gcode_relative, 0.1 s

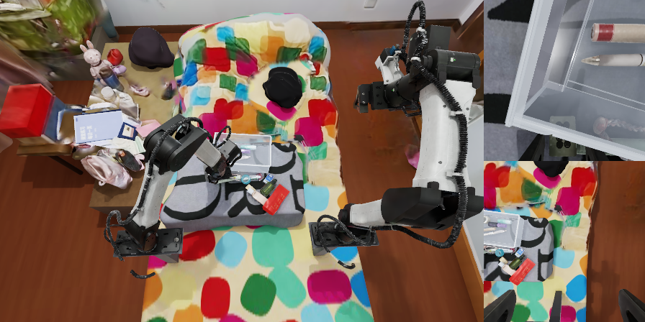R 273 -352 474, 47 1 -88, 1 -100 0, 94. L 292 105 35, 28 7 -96, 18 -98 -2, 36. Camera -174 21 996, 48 -2 -88, -4 -100 0

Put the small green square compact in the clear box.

T2 G91 G1 X-0.3 Y0.1 Z-1.3 A0.0 B0.0 C0.0 S37.0
